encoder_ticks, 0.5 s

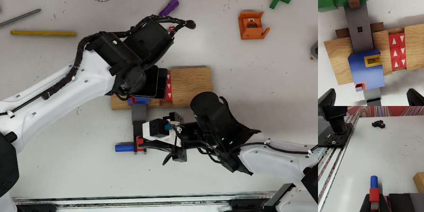R joints 42 86 22 30 -45 -25, 162 -1 83, -3 92 -40, 100 3 -1, 10. L joints -47 110 89 -57 -3 -39, 288 11 106, 18 -12 -98, -13 -99 10, 91. Camera 0 0 854, 31 -5 -95, -3 -100 4
2529,3032,2301,2388,1536,1768,10,1515,3294,3066,1395,2011,1604,91

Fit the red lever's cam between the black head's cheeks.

2529,3032,2301,2388,1536,1768,0,1494,3375,3091,1411,1925,1485,92
